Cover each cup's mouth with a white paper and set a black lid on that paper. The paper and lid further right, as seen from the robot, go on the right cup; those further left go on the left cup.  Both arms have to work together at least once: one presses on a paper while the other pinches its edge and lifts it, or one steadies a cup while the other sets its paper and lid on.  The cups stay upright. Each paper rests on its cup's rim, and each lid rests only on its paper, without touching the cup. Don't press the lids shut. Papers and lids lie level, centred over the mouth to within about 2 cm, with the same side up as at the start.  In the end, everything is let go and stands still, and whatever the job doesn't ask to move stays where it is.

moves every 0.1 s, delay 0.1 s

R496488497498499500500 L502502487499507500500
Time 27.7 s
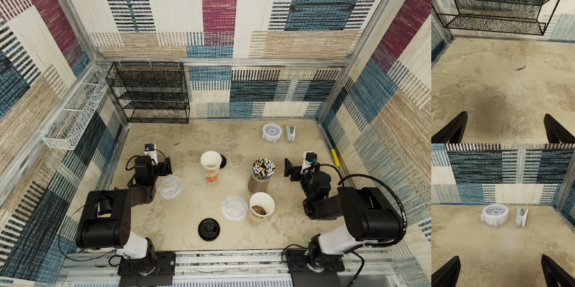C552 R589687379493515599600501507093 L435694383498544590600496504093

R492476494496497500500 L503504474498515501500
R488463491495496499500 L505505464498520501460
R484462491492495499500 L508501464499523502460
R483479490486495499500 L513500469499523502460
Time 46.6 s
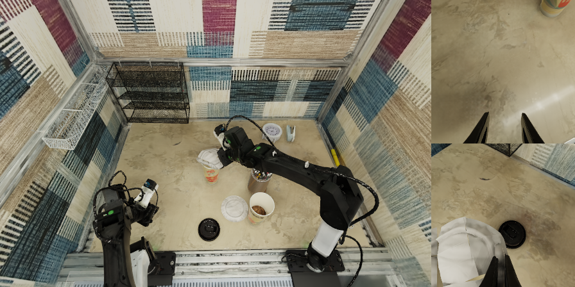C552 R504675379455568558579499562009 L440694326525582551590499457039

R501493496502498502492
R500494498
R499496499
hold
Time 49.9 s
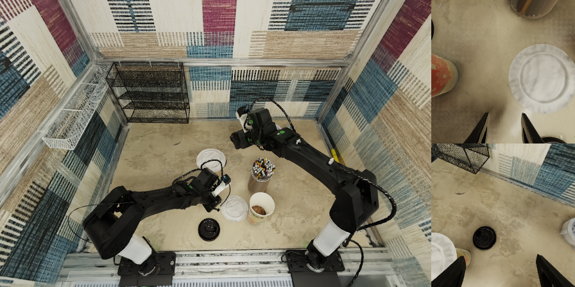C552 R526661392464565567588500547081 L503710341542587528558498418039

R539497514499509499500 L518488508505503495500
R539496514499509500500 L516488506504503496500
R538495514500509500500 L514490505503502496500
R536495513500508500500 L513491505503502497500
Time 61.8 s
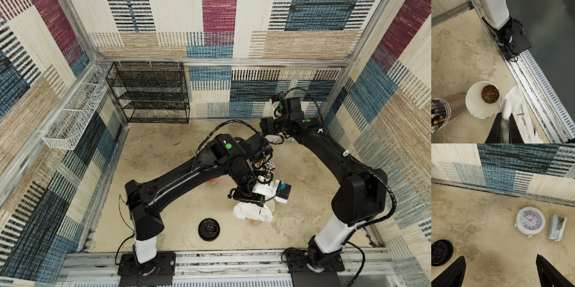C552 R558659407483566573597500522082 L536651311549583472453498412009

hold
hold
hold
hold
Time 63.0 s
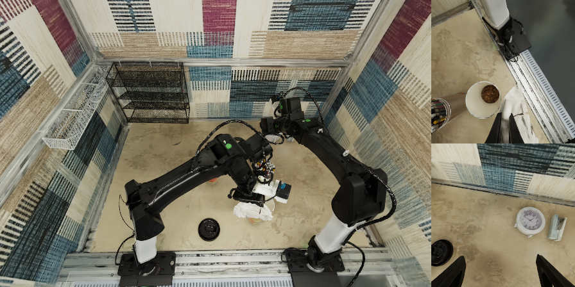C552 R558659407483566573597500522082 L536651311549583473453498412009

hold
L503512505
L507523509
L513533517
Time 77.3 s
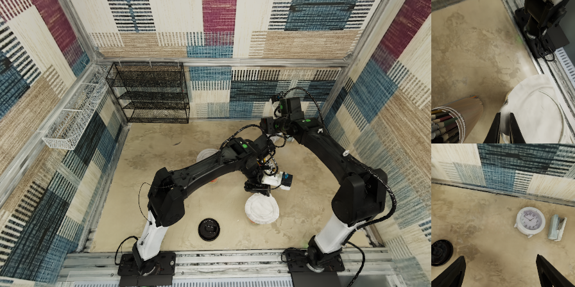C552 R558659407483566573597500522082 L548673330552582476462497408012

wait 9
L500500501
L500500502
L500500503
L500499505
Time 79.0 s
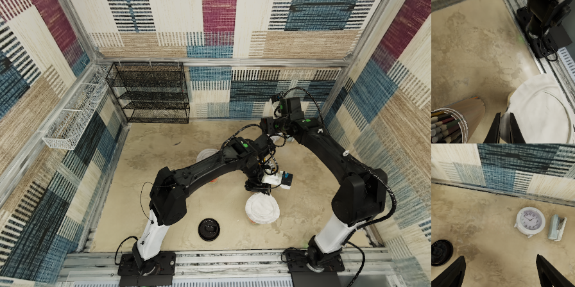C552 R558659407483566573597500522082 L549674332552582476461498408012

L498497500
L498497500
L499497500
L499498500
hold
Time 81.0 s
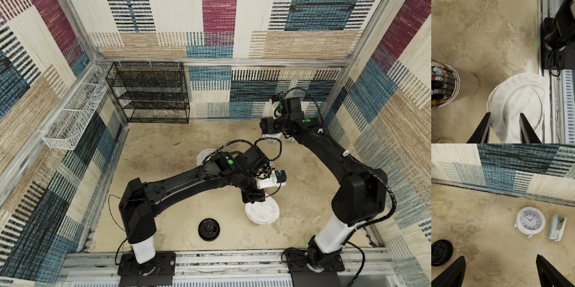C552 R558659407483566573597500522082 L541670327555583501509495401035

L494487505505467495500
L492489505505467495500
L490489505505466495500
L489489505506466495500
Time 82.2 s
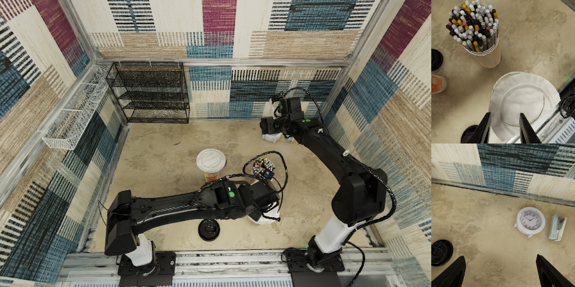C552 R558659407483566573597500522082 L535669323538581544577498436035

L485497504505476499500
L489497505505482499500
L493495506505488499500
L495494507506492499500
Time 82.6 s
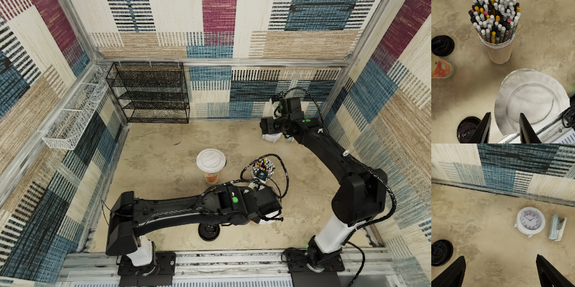C552 R558659407483566573597500522082 L532670323530581550587499450035

L497493506506494499500
L498493505506495499500
L498493505506496499500
L499494504505497500500
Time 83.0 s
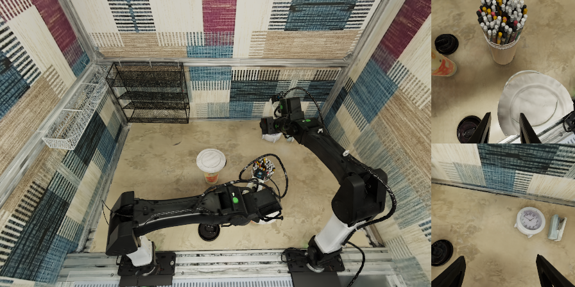C552 R558659407483566573597500522082 L531669323528580553589499453035

L499495504503498500500
L500496502
hold
hold
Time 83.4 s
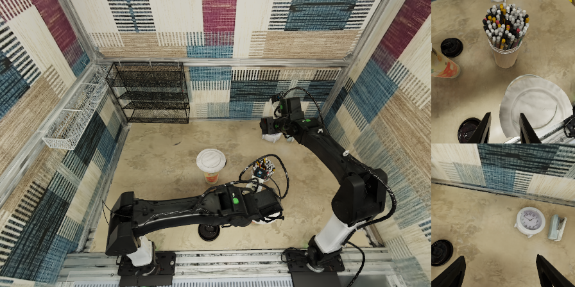C552 R558659407483566573597500522082 L531668324528578556590500456035

L500502499
L500502499
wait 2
L500507498
L500512497
L500516497
L500518497
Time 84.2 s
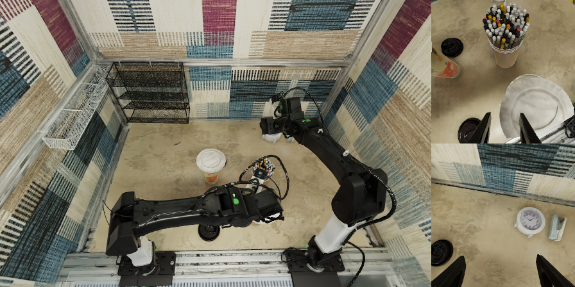C552 R558659407483566573597500522082 L531669324527578556590501455035

L501515498
L502513499
L501511499
L500512499
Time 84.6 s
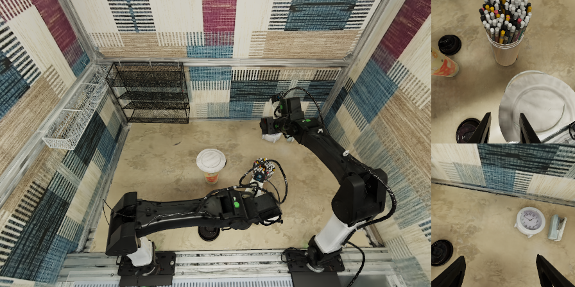C552 R558659407483566573597500522082 L531672324527578556589501455035

L500513499
L500510499
L500507500
L501505500
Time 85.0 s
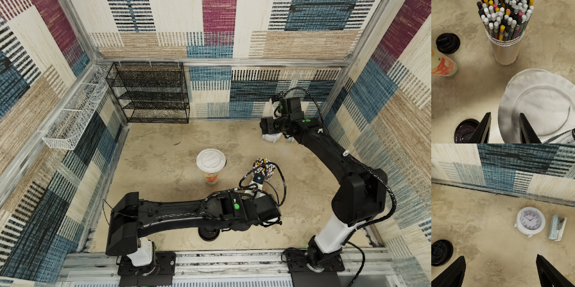C552 R558659407483566573597500522082 L531674323527578556589501455035

L500506499
L499506499
L499506499
L499504499
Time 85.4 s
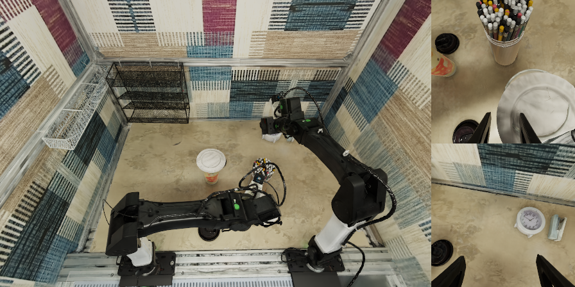C552 R558659407483566573597500522082 L531675323527578556589501455035

L499502499
L499502499
hold
L499501499
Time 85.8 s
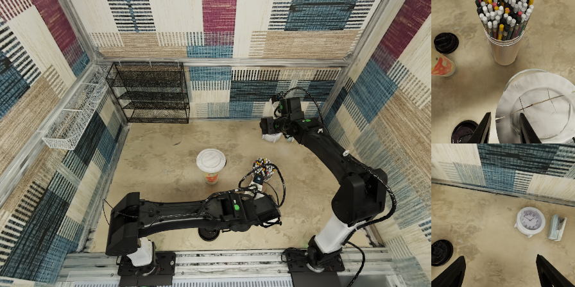C552 R558659407483566573597500522082 L532675324528578556590500456035

L498501499
L498501499
L498501499
L498501499
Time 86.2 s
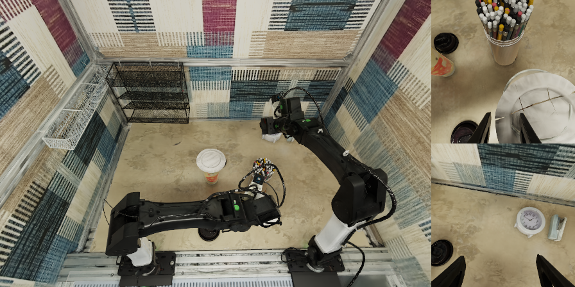C552 R558659407483566573597500522082 L532675324528578556590500456035

L498501499
L498501499
L498501499500501501464
L497501499500501501464
L497502499499501501485
L497504499499501502490
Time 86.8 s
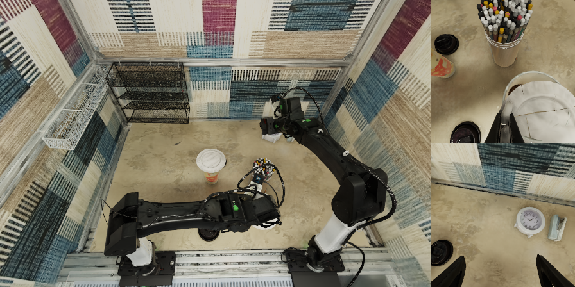C552 R558659407483566573597500522082 L532675324529577557590499456010

L498504499499501502490
L499503499499501502490
L499503499
L499503499
L499499499
L498495499
L498491500
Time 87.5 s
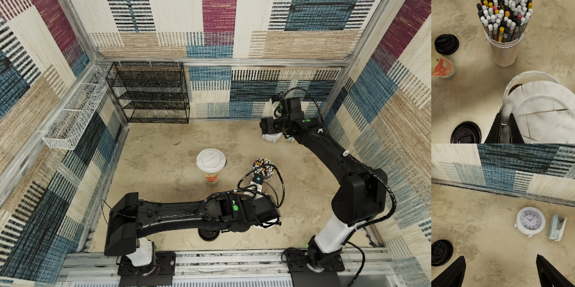C552 R558659407483566573597500522082 L531675324528577557590500456010

L498487500
L500487504
L502488508
L504488508501499496490
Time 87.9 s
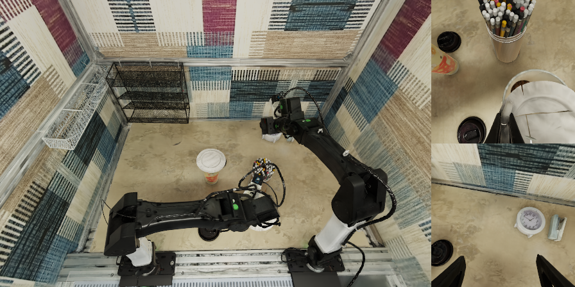C552 R558659407483566573597500522082 L530675323526579555589503454010

L506488511501499495490
L508488512502499495490
L508489512502499495490
L508489510502499495490
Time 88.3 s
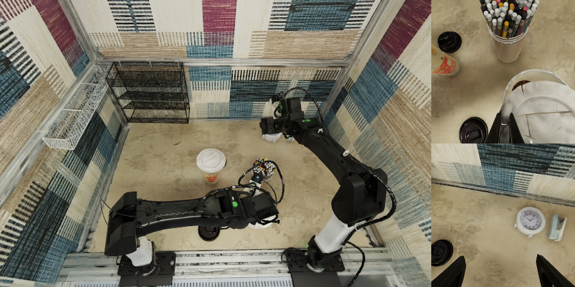C552 R558659407483566573597500522082 L529675324525580554589503454010

L508489509502499495490
L508489508502499495490
L508489508502498495490
L508489507502498495490
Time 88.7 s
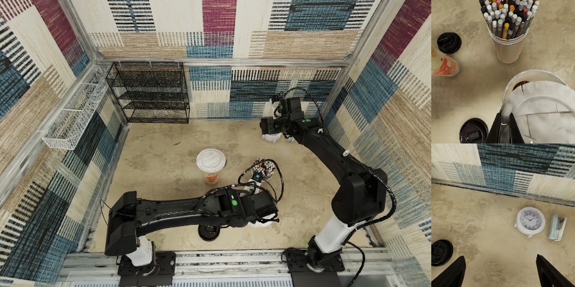C552 R558659407483566573597500522082 L529675325526580554588503453010

L507489507502498496490
L507489507502498496490
L506491506502498496490
L505494504502499497490
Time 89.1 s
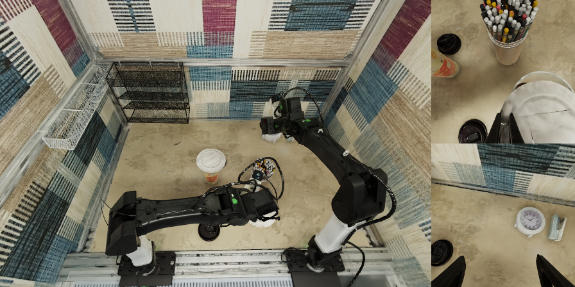C552 R558659407483566573597500522082 L530674326527580554589502454010

L504495503502499498490
L504495502502499498490
L503496502
L501497502
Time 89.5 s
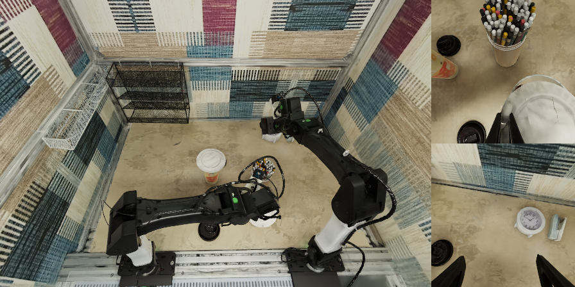C552 R558659407483566573597500522082 L531673326527579554589501454010

hold
hold
hold
hold
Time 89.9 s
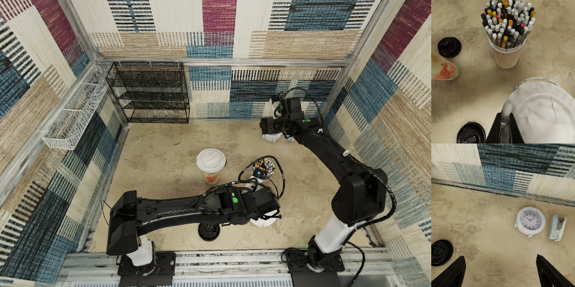C552 R558659407483566573597500522082 L531672327528578556589501455010

hold
hold
hold
hold
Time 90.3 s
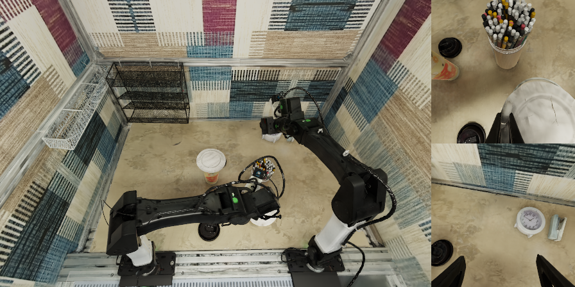C552 R558659407483566573597500522082 L531672327527578556589501455010

hold
hold
hold
hold
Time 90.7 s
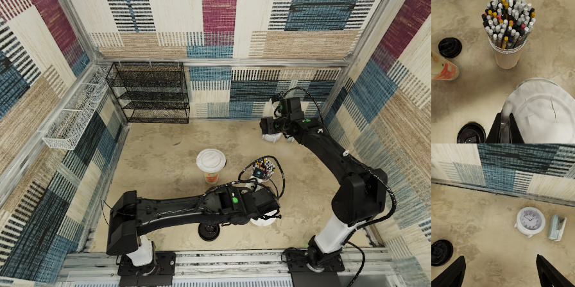C552 R558659407483566573597500522082 L531672327527578556589501455010

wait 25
L501499503
L502498507
L503498510
L504499512
L506500511
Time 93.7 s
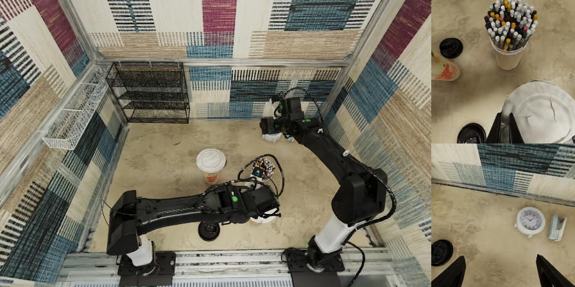C552 R558659407483566573597500522082 L531672328527578556590501456010

L508502509
L509504509
L509504509
L508502508
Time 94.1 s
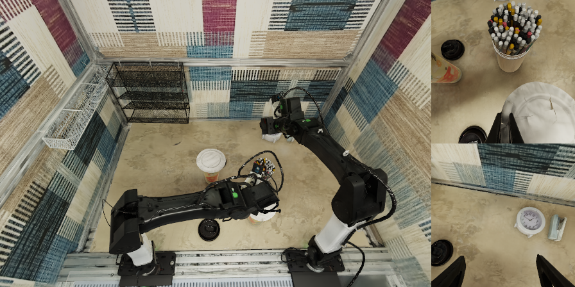C552 R558659407483566573597500522082 L531672331526578556590501456010

L508501505
L508500503
L508500503
L507500503
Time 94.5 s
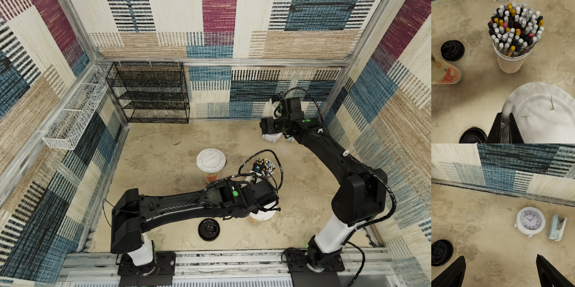C552 R558659407483566573597500522082 L531672332526578556590501456010

L507500503
L506501502
L504501502
hold
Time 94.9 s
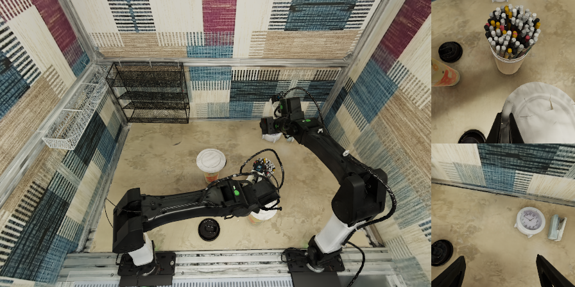C552 R558659407483566573597500522082 L532672332527578556589501455010

hold
hold
hold
hold
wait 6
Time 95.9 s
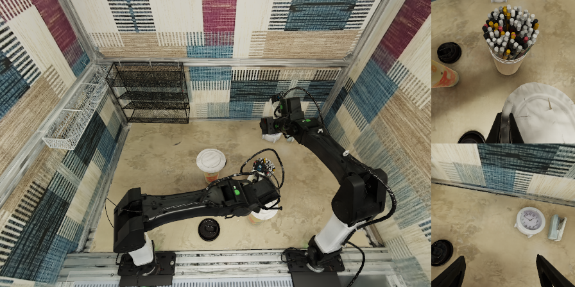C552 R558659407483566573597500522082 L533672332528578556589501455010

hold
hold
hold
hold
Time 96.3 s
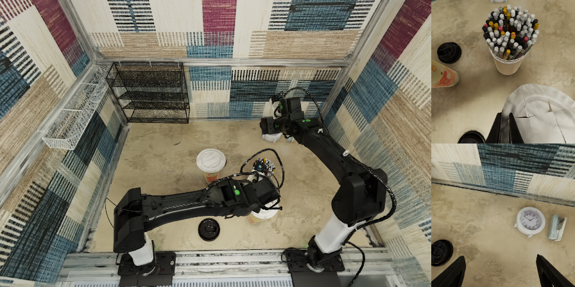C552 R558659407483566573597500522082 L533672332528578556589501455009

hold
hold
hold
hold
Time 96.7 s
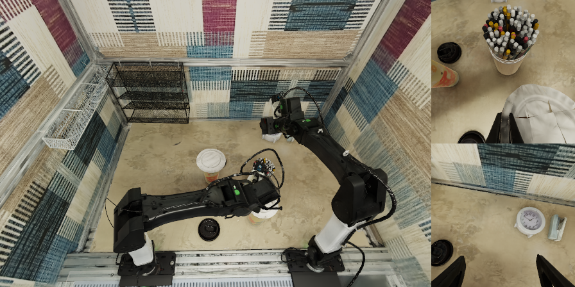C552 R558659407483566573597500522082 L533672332528578556589501455009

hold
hold
hold
hold
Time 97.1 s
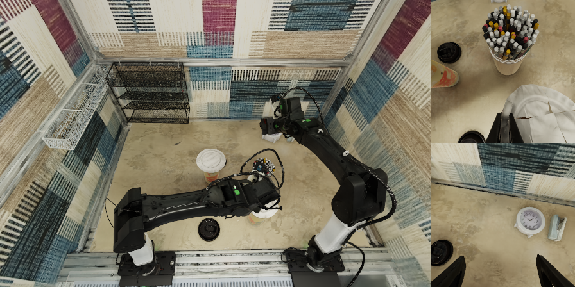C552 R558659407483566573597500522082 L533672332528578556589501455009

hold
hold
hold
hold
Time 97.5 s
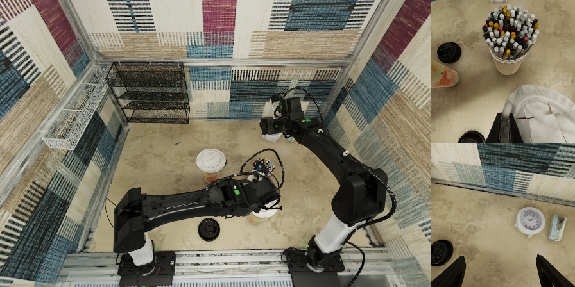C552 R558659407483566573597500522082 L533672332528578556589501455009

hold
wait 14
R489506500500493500500 L500502499500500500519
R479513500499486500500 L499504500500500500519
R470519501499479500500 L499503500500500500515
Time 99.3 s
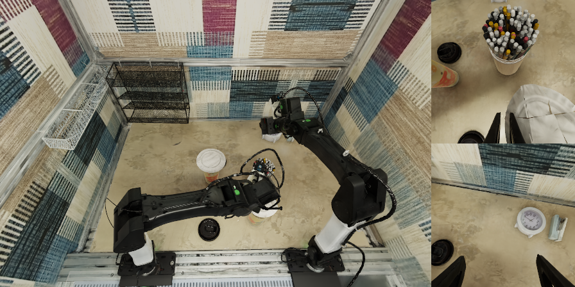C552 R557659406482566573597500524082 L533672332528578556589501455019

R465526501498475499500 L499503499
R462531501498472499500 L499504500
R460531499498471499500 L499504500
R458529497499470499500 L498491499
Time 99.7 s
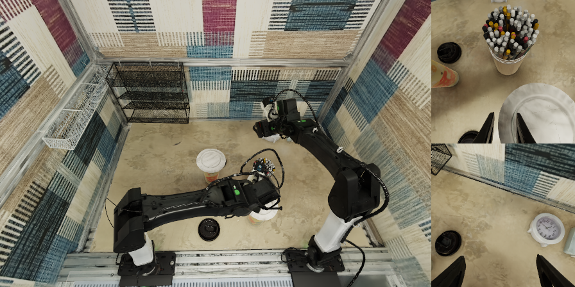C552 R549665407467567567590501544082 L533672332528578556589501455027

R457526496500469499500 L495478498
R459522496501470500500 L483472493499502500500
R461517497502472501500 L472468489
R467510497502477501500 L466474486499503500500
